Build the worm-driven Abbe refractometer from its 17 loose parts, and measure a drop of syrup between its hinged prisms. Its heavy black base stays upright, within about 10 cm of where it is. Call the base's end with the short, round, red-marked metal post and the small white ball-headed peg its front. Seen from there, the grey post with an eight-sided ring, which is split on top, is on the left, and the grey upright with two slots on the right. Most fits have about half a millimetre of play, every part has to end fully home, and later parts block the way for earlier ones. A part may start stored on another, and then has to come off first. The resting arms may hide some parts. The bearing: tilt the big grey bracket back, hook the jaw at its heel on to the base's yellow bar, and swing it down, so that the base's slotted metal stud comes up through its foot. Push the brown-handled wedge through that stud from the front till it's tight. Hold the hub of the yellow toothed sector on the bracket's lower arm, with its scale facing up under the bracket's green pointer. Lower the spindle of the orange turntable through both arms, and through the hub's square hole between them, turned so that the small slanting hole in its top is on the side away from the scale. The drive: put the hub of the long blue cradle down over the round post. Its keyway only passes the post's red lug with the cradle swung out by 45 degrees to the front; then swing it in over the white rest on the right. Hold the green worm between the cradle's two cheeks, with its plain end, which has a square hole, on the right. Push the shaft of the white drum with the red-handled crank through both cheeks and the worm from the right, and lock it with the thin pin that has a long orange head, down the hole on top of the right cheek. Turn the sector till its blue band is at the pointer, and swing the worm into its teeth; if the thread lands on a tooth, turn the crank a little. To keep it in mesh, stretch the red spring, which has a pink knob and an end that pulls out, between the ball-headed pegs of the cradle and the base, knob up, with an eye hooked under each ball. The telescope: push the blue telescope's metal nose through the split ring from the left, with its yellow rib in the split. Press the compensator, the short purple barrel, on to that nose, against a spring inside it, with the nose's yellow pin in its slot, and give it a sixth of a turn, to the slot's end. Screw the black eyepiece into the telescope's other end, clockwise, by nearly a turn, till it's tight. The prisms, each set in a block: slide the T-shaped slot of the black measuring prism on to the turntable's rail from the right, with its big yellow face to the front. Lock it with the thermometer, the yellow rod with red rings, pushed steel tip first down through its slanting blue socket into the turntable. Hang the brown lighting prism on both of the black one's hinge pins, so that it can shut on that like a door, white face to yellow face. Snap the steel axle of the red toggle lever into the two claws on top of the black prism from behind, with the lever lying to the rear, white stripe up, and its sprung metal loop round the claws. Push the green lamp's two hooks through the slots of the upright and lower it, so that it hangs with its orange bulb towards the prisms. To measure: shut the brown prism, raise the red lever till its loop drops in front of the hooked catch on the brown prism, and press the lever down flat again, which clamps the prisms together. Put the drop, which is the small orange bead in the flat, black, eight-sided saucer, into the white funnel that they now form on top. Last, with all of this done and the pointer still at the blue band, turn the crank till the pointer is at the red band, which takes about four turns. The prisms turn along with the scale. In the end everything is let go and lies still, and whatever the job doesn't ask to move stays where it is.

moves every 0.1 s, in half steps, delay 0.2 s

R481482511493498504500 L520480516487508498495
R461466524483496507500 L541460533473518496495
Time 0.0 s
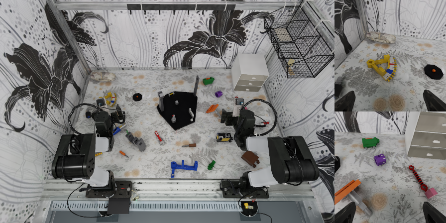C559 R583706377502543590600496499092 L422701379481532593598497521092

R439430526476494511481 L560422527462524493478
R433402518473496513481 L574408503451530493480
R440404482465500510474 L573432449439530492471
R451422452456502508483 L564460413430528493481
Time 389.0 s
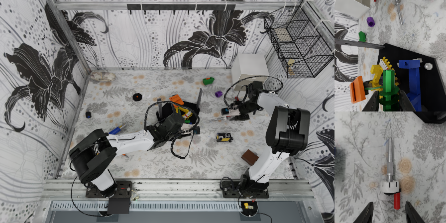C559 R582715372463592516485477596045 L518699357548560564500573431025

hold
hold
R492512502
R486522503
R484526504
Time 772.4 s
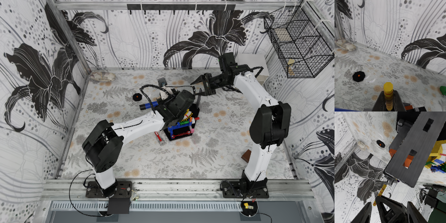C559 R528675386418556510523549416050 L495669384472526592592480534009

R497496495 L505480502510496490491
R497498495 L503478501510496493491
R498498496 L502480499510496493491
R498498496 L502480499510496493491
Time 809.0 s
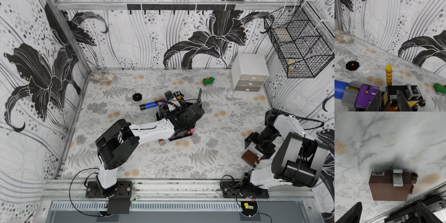C559 R601715320488596477566491426075 L502680378469521593589473536019

R496522493499504503500
R497528495
R499528503
R499526507
R499526507
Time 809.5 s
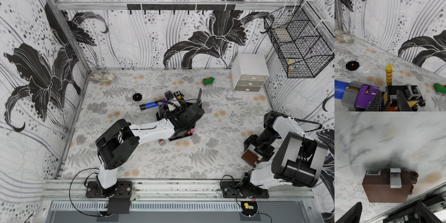C559 R600717317487596475566490426075 L502680378469521593589473536019

R499524507
R498524508
R498524508
R497522506
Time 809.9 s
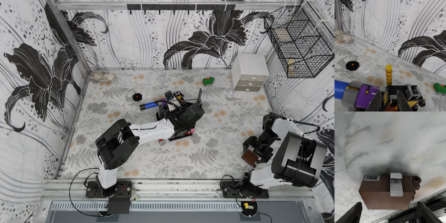C559 R600720317487596476566490425075 L502680378469521593589473536019

R499518507
R500512509
R500510509
R499510507
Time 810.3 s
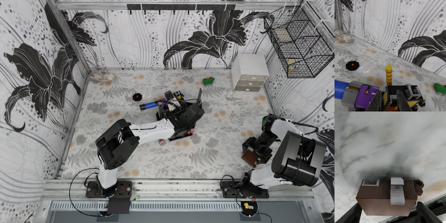C559 R600721317487596476566490425075 L502680378469521593589473536019

R497508506
R497508506
R498508505
R498508505
R498508505
R498508505
R498508505
R497508506
R498508505
R498504505
R497504504
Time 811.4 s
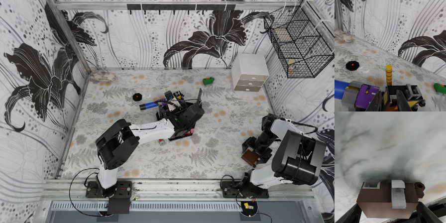C559 R600722317487596476566490425075 L502680378469521593589473536019

R497502504
R497502504
R496502502
R496502502
R497502504
R496502502
R497502504
R497502504
R497502504
R496502502499500503460
R496502502499500503460
R497502504499500503460
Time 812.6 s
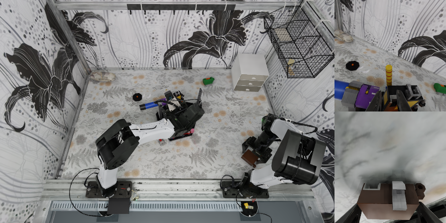C559 R600722318487596476566490425060 L502680378469521593589473536019

R497502504499500503460
R497502504499500503460
R499502503
hold
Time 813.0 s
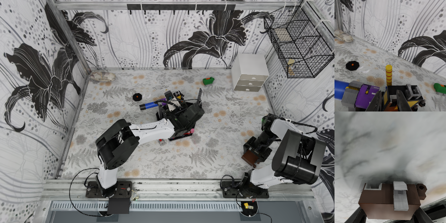C559 R600722318487596476566490425060 L502680378469521593589473536019

hold
hold
hold
hold
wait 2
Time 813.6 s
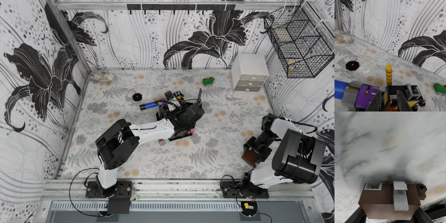C559 R600722318486596475566490425060 L502680378469521593589473536019

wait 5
R498494501
R498486501
R498478501
R498470501
R499470503
R499474503
R500478500
R499480498
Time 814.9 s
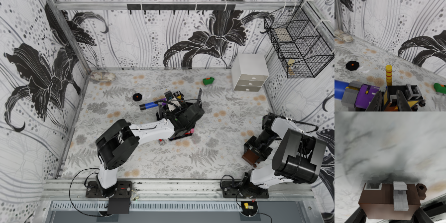C559 R600721318486596475566490425060 L502680378469521593589473536019

R498482501
R498482501
R498482501
R498482501
R498482501
R498482501
R501484502
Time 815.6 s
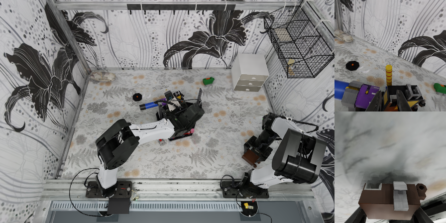C559 R600720317486596474566490425060 L502680378469521593589473536019

R501488502
R500494500
hold
hold
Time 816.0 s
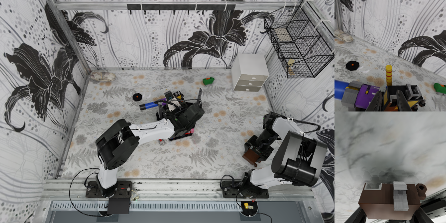C559 R600719318486596475566490425060 L502680378469521593589473536019

hold
hold
R495472516
R488448532503500501490
R469438565518490508490
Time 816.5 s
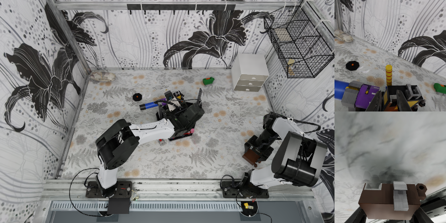C559 R600718318486596475566490425060 L502680378469521593589473536019

R452444583532482517490
R438468591544470526490
R433486595551462531490
R433496603560454531490
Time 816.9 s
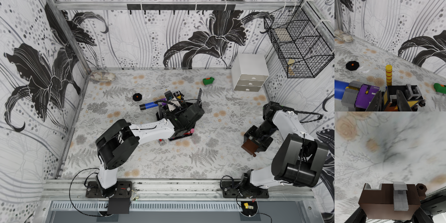C559 R595708330483598488572504430060 L502680378469521593589473536019

R432496614568448529490
R430492613572444527490
R426488611573440526490
R423484601574440523490
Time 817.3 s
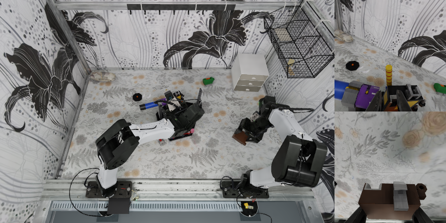C559 R585707343469595508583531453060 L502680378469521593589473536019

R420478596576438522490
R419472590576438522490
R417464586578436521490
R415458578579436521490
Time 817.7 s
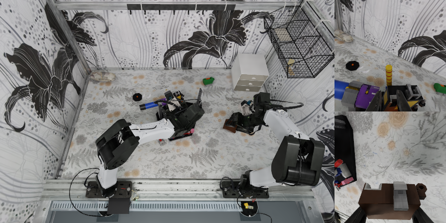C559 R575705354455586524587549489060 L502680378469521593589473536019

R411458571579436519490
R408456561579436519490 L509504479498502496500
R407454555580436518490 L520508457497506490500
R407454546580436518490 L532532451492518473500
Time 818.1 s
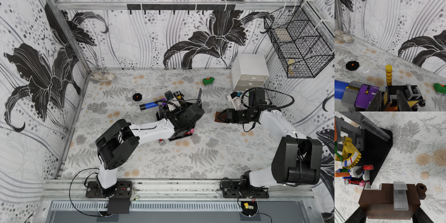C559 R563698363440572535580552531060 L502680378470521593590473535019

R407452539580436518490 L534552454490528456500
R408450532581436520490 L525560466487536443500
R407448526584436520490 L531550477490540432500
R406452519584436520490 L545526478496546425500
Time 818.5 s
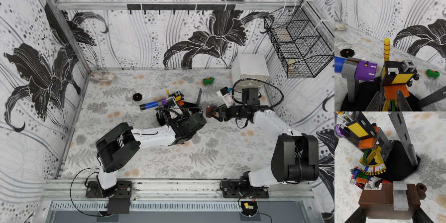C559 R550693368425556536562541567060 L506690370483530594590466527019

R403456514584436520490 L551510477498550421500
R409468517574446519490 L552492470502554424500
R418478524564454517490 L552476462506558424500
R435482531549468514490 L551456456512560425500
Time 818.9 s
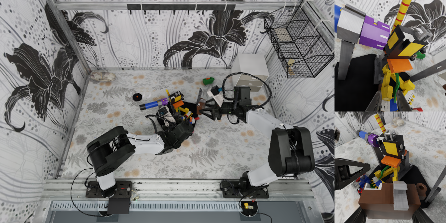C559 R537689369412540528537519591060 L509700364513538592581443512019

R447482536539478513490 L548444454515560428500
R457476535531486511490 L548438471518550440500
R464478531526490511490 L552436490518540449500
R473482522521492509490 L547446506515528465500
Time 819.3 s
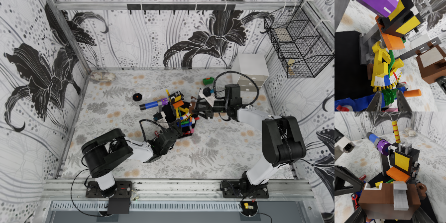C559 R529690373409534523527509596060 L513702358545530584563423494019

R481484515518494508490 L534468511511518478500
R486486512515494508490 L523474508508510486500
R488486511513494507490 L517470507508508489500
R487488509513494507490 L511470503509506491500
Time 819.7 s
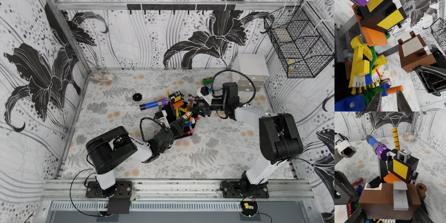C559 R528689374408532523526505597060 L518699359555521581553416486019

R487488509513494507490 L508474502507504492500
R487490509510494506490 L506476503507502492500
R487490509510494506490 L505478504506502494500
R487490509510494506490 L505478504506502494500
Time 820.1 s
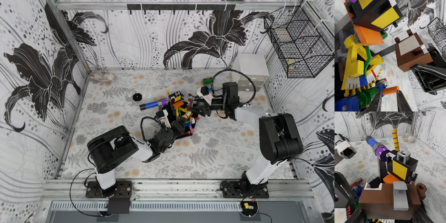C559 R528689375408531523526504597060 L519698359556520580552416485019

R488492507510494506490 L505480504506502494500
R487492505510494506490 L505480504506502494500
R489490504510496506490 L505480504506502494500
R491488505510496506490 L505480504506504494500
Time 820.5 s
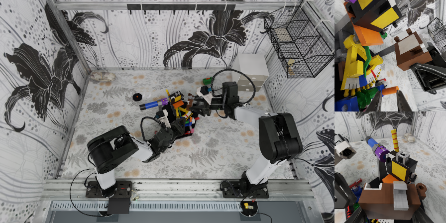C559 R527689375408531523525504597060 L519698359557520580551416485019

R491488505510496506490 L505480504506504494500
R491490505510496506490 L505482504504502495500
R491490505510496506490 L504484503504502495500
R493492504509496504490 L504484503504502495500
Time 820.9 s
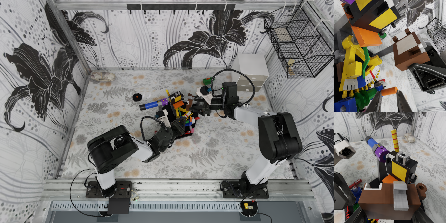C559 R527689375408531523525504597060 L519698359557519580551415484019

R492492502507496505490 L504486503
R492492502507496505490 L504486503
R492492502507496505490 L504486503
R492492502507496505490 L504486503
R492492502509496504490 L504486503
R492492502509496504490 L501488502
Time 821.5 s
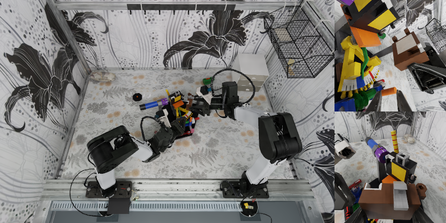C559 R527688375408531523525503597060 L519697359557518580550415483019

R494494501507496505490 L501490502
R494496501506496503490 L501490502
R494496501506496503490 L501490502
R495498503506496503490 L501492502
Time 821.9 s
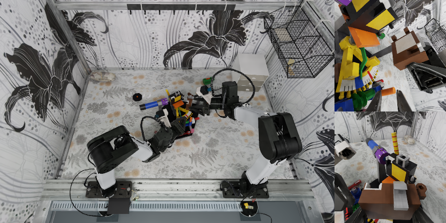C559 R527688375407530523525502597060 L519697359558518580550415483019

R495498503506496503490 L501492502
R495498503506498503490 L501492502
R495496503506498503490 L501492502
R496494502506498503490 L501492502
R496496502505498502490 L501492502
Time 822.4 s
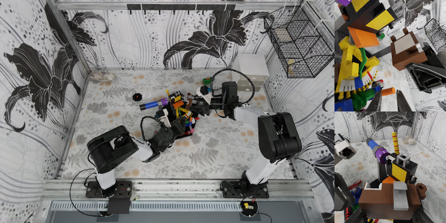C559 R527688376407529523524503597060 L519697359558517580550415483019

R496496500505498502490 L501494502
R496496500505498502490 L501496502
R496496502505498502490 L501496502
R496496502505498502490 L501496502
R496496502505498502490 L501496502
R496496500505498502490
R496496502505498502490
R496496502505498502490
R496496502505498502490
R496496502505498502490
R496496502505498502490
R496496502
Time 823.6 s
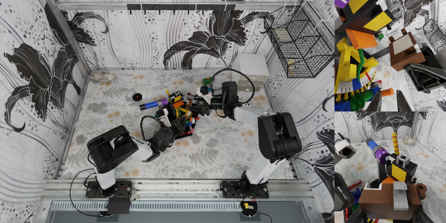C559 R527688376407529523524502597060 L519696359558516580549415482019

R496498502
hold
hold
hold
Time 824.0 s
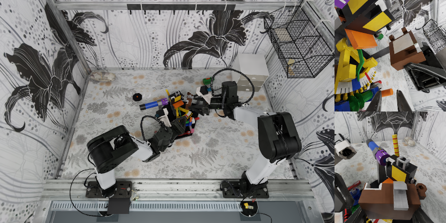C559 R526688376407528523524501597060 L519696359558516580549415482019

hold
R496502500
R491502500
R488502502501500502490
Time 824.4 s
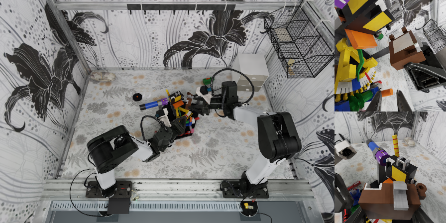C559 R526688376407528522524500597060 L519696359558516580549415482019

R487504505
R488504507
R489504508
R493502508
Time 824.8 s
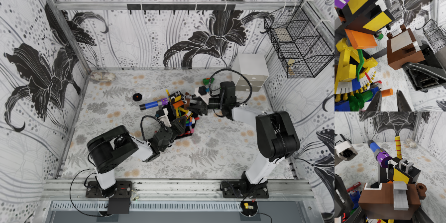C559 R523688376406527521522499598060 L519696359558516580549415482019

R499502510
R501500511497506499490
R503500510497506499490
R503500510497506499490
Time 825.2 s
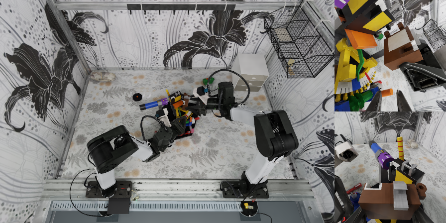C559 R522688375406526520521500598060 L519696359558516580549415482019

R503500510
R503500510
R503502510
R503500510
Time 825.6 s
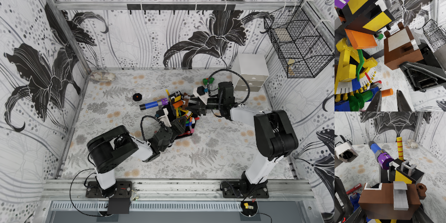C559 R522688375406526520521500598060 L519696359558516580549415482019

R502500508
R502500508
R502500508
R502500508
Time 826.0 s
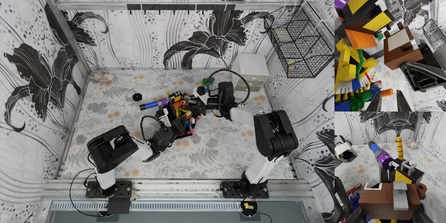C559 R522688376406526520521501598060 L519696359558516580549415482019

R502500508
R502500508
R502500508
R501500506
R502500504
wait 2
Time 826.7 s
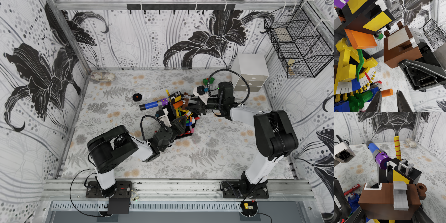C559 R522688376406527522523501597060 L519696359558516580549415482019

R496500502
R495500503
R491500505
R489500506
R489500506
R489500504
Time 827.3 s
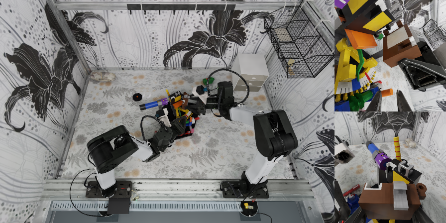C559 R521688377406527522523501597060 L519696359558516580549415482019

R493500504
R496500502
hold
hold
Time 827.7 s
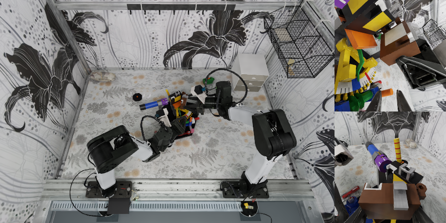C559 R520688377406527522523501597060 L519696359558516580549415482019

hold
hold
R501502502
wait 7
R501502502
R501504502
R504506503
R504506503
R504506503
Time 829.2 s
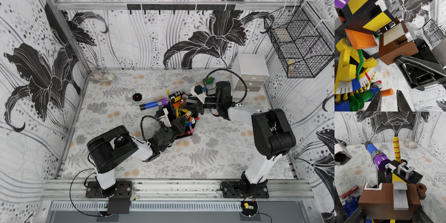C559 R520689377406527522523501597060 L519696359558516580549415482019

R503506501
R503504501
R504502500
R504502500
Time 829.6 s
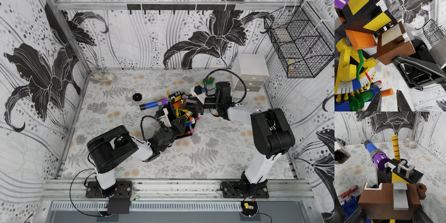C559 R520690378406527522523501597060 L519696359558516580549415482019

R504502500
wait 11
R501506497
R501512497
R501516497
R501520497
R501516497
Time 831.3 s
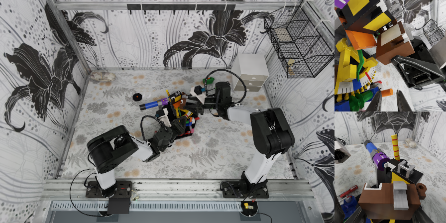C559 R520690378406526522523500597060 L519696359558516580549415482019

R501514497
R501508497
R501506497
R501506497
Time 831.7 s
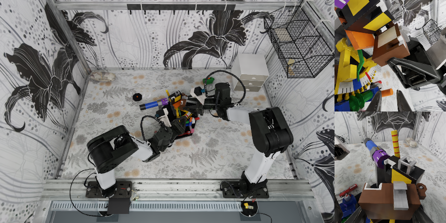C559 R520692378406526522522500597060 L519696359558516580549415482019

R501506497
R501506497
R501506497
R501506497
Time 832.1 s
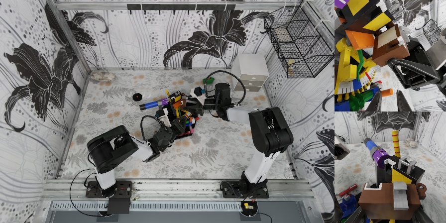C559 R520692378406526522522500597060 L519696359558516580549415482019

R501506497
R501506497
R501504497
R501504497
R502504499
R502504499
R500502500498500501490
R500500500500500500490
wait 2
R500500500500500500514
R500500500500500500511
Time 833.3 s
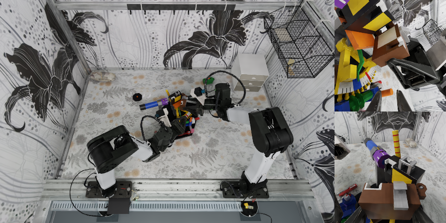C559 R520692377406526522522500597060 L519696359558516580549415482019

R500500500500500500510
hold
hold
hold
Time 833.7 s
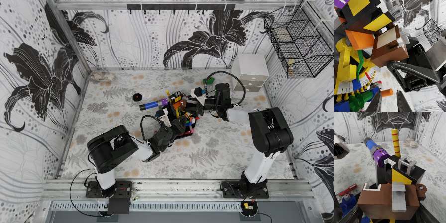C559 R520692377406526522523500597071 L519696359558516580549415482019

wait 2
R512496498
R522494495
R529492491
R527488487
R519480485
R516474484
R516474484503496501500
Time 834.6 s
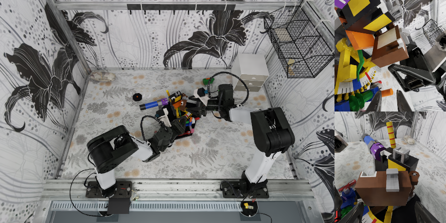C559 R525694378407527523524501597071 L519696359558516580549415482019

R516476484
R515478485
R508480486
R504482486
